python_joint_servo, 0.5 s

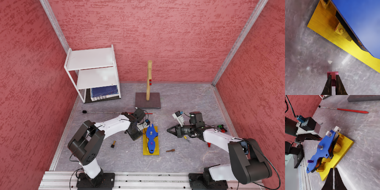R joints 13 82 31 -2 -52 3, 258 -110 98, 19 85 -49, 57 -50 -65, 2. L joints -39 98 60 -43 3 17, 246 97 44, 8 -13 -99, -83 -56 1, 7. Camera -116 57 901, 63 0 -77, 1 -100 1
right.servo_j([0.224, 1.431, 0.549, -0.027, -0.916, 0.046])
right.gripper.move(0.002)
left.servo_j([-0.678, 1.708, 1.041, -0.755, 0.050, 0.299])
left.gripper.move(0.007)

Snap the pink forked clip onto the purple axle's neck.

right.servo_j([0.331, 1.681, 0.755, 0.117, -1.092, 0.526])
left.servo_j([-0.837, 1.731, 1.295, -0.994, -0.042, -0.268])
left.gripper.move(0.000)
